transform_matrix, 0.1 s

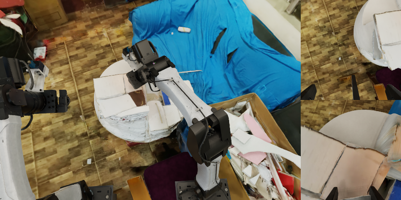R 431 15 374, 40 39 -83, 58 -81 -10, 44. L 283 274 488, 45 -1 -89, -1 -100 1, 95. Camera -10 -32 1044, 45 -1 -89, -5 -100 -1
right matrix: 0.708 0.582 0.401 0.431 0.444 -0.808 0.388 0.015 0.549 -0.097 -0.830 0.374; gripper: 0.044
left matrix: 0.892 -0.011 0.451 0.283 -0.006 -1.000 -0.013 0.274 0.452 0.009 -0.892 0.488; gripper: 0.095

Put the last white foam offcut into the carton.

right matrix: 0.728 0.501 0.468 0.425 0.372 -0.862 0.343 -0.017 0.576 -0.076 -0.814 0.422; gripper: 0.000
left matrix: 0.892 -0.011 0.452 0.283 -0.006 -1.000 -0.013 0.274 0.452 0.009 -0.892 0.488
